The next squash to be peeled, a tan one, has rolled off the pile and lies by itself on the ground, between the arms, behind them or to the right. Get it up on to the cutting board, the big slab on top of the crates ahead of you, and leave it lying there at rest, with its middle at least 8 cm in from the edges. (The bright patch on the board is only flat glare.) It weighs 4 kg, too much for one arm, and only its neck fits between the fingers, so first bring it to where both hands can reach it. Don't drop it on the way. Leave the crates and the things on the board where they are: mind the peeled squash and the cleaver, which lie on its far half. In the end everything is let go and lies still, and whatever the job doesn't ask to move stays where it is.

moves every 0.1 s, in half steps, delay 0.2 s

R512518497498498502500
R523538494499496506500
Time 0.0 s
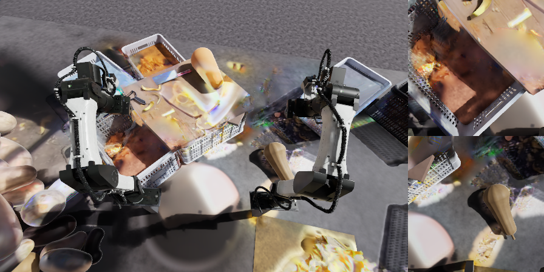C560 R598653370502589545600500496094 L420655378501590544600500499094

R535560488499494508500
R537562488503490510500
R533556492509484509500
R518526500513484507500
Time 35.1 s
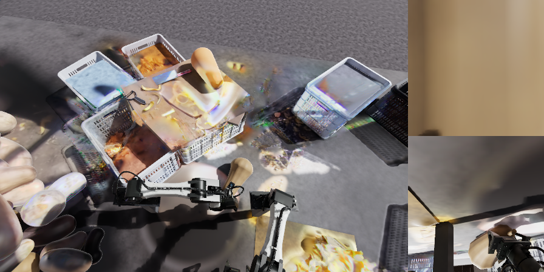C560 R546781239508578561403492522093 L544811333535576555583502445094

L517500508495504494500
L515500507495504494500
L515500507495502492500
L515500507495502492500
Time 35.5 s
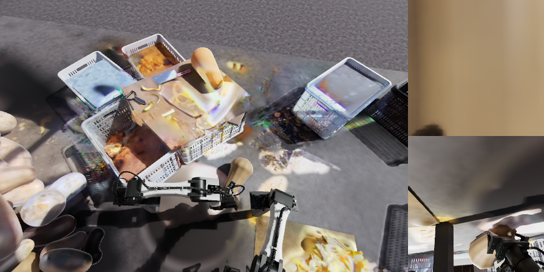C560 R546781239508578561403492522093 L544811333535576554583502444094

L513500507495502492500
L513498507495502492500
L513498507497500492500
L513498507497500492500
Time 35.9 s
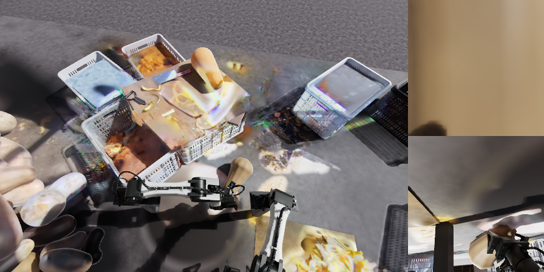C560 R546781239508578561403492522093 L544811333535577554582502443094

L513496507499500492500
L513496507499500492500
L513496507499500492500
L513496507499500492500
L513496507499500492500
L513496507499500492500
L513496507499500492460
L513496507499498492460
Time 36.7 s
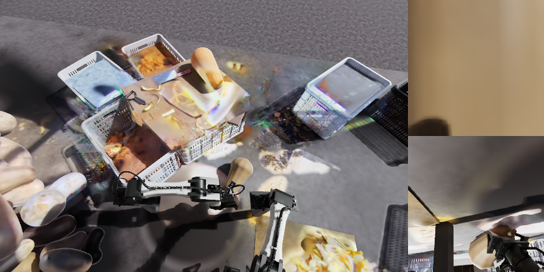C560 R546781239508578561403492522093 L545811333535577553582502443094

L513496507499502492460
L513496507499502492460
L513496507499502492460
L513496505499502492490
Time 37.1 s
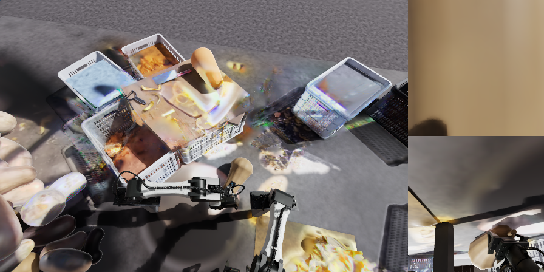C560 R546781239508579561403492522093 L544811333535577553583501444090

L513496505499500492490
L513496505499502492490
L513496505499502492490
L513496507499500492490
L513496505499502492490
L513496505499502492490
L513496507499500492490
L513496505499500492490
L513496505499502492490
L513496505499502492490
L513496507499500492490
L513496505499502492490
L526484497501502488490
L539472490500504484490
L552460480502506482490
L566448473502508478490
L571436468498510478490
L575424468494510481490
L571412466483512490490
L565402467472514501490
L563388471467514510490
L566376473469514511490
L570378473482510504490
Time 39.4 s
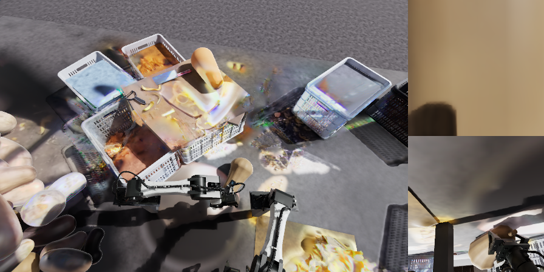C560 R546780239508579561403492522093 L544811333533581549582501443090

L556392462494512505490
L543406453505516510490
L530408443511516513490
L517408432516518518490
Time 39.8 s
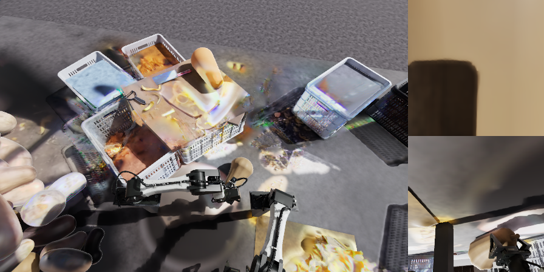C560 R546780239508579561403492522093 L542809333525590537581502441090

L505406417518516520490
L496406404518516522490
L491404396516514518490
L491402394512512515490
